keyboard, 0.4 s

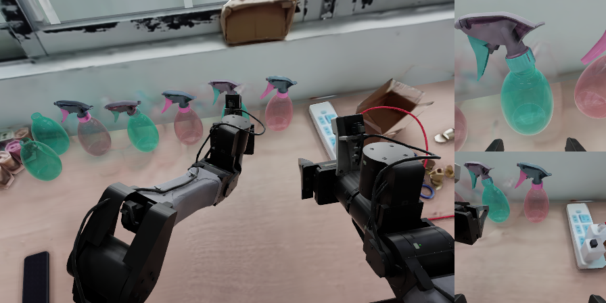R 166 470 337, -14 44 89, 99 1 16, 91. L -1 585 534, 9 33 94, 100 -2 -9, 49. Camera 713, -3 79 61, 100 4 0

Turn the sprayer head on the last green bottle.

L> a6 r7 w26 k3 e4 l8 x1
